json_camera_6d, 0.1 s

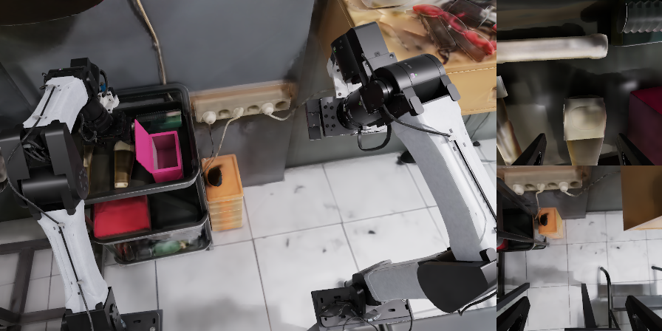R 165 -79 684, -8 7 99, 99 -12 9, 95. L -340 -60 945, 9 44 90, 99 -11 -5, 68. Camera 848, 2 -52 -85
{"right": {"position": [0.165, -0.079, 0.684], "rotation": [-0.123, -0.990, 0.064, 0.989, -0.117, 0.090], "gripper": 0.095}, "left": {"position": [-0.340, -0.060, 0.945], "rotation": [-0.078, -0.893, 0.443, 0.993, -0.110, -0.047], "gripper": 0.068}}

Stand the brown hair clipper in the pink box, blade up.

{"right": {"position": [0.165, -0.079, 0.684], "rotation": [-0.123, -0.990, 0.064, 0.989, -0.117, 0.089], "gripper": 0.095}, "left": {"position": [-0.340, -0.060, 0.945], "rotation": [-0.079, -0.894, 0.441, 0.993, -0.111, -0.047], "gripper": 0.068}}
